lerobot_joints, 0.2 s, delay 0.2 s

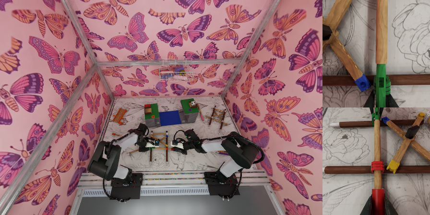R joints 40 93 28 17 -35 -34, 189 -17 21, 3 78 -62, 100 -4 0, 17. L joints -21 83 39 -40 18 71, 196 172 20, -3 -33 -94, -100 5 1, 14. Camera -121 73 886, 64 0 -77, -2 -100 -1
{"right_j1.pos": 40.4, "right_j2.pos": 93.2, "right_j3.pos": 27.5, "right_j4.pos": 16.5, "right_j5.pos": -34.8, "right_j6.pos": -34.2, "right_grip.pos": 18, "left_j1.pos": -20.9, "left_j2.pos": 83.3, "left_j3.pos": 38.8, "left_j4.pos": -39.5, "left_j5.pos": 18.4, "left_j6.pos": 71.0, "left_grip.pos": 15}

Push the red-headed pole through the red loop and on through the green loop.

{"right_j1.pos": 42.5, "right_j2.pos": 95.7, "right_j3.pos": 29.0, "right_j4.pos": 19.8, "right_j5.pos": -34.2, "right_j6.pos": -31.6, "right_grip.pos": 0, "left_j1.pos": -21.0, "left_j2.pos": 83.3, "left_j3.pos": 38.8, "left_j4.pos": -39.5, "left_j5.pos": 18.8, "left_j6.pos": 71.0, "left_grip.pos": 15}
